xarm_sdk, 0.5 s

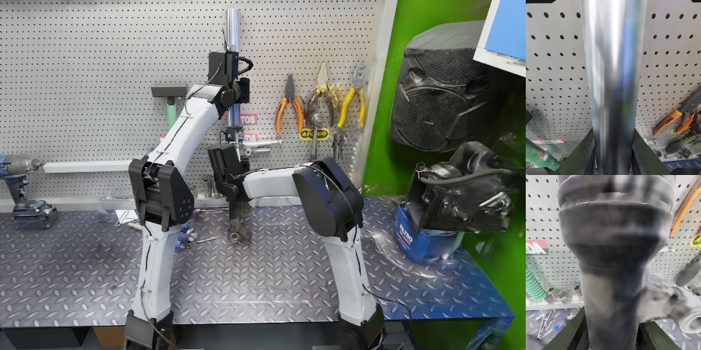R 477 63 244, 98 -5 -21, -5 -100 1, 47. L 549 57 455, 98 -5 -18, -5 -100 0, 36. Camera -372 -10 715, 85 -1 -52, -2 -100 -1
right.set_servo_cartesian([476.9, 62.6, 244.5, 177.0, -77.9, 0.3])
right.set_gripper_position(436)
left.set_servo_cartesian([549.0, 57.4, 455.2, -179.7, -79.6, -3.3])
left.set_gripper_position(333)

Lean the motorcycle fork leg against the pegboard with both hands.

right.set_servo_cartesian([471.6, 52.7, 253.0, 163.8, -81.7, 8.3])
right.set_gripper_position(22)
left.set_servo_cartesian([541.3, 45.5, 465.6, -175.0, -85.0, -12.3])
left.set_gripper_position(0)
